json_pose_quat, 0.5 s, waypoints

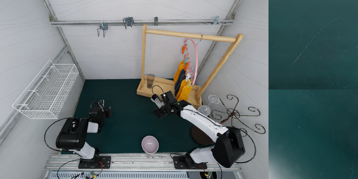R 293 -110 144, 37 38 -85, 64 -76 -6, 51. L 375 296 55, 89 -1 -45, 0 -100 3, 91. Camera -130 40 866, 66 1 -75, 0 -100 -1
{"right": {"position": [0.293, -0.110, 0.144], "rotation": [0.121, -0.905, -0.322, -0.249], "gripper": 0.051}, "left": {"position": [0.375, 0.296, 0.055], "rotation": [0.012, 0.852, 0.007, 0.523], "gripper": 0.091}}

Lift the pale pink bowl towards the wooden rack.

{"right": {"position": [0.156, -0.119, 0.118], "rotation": [0.162, -0.885, -0.409, -0.155], "gripper": 0.050}}
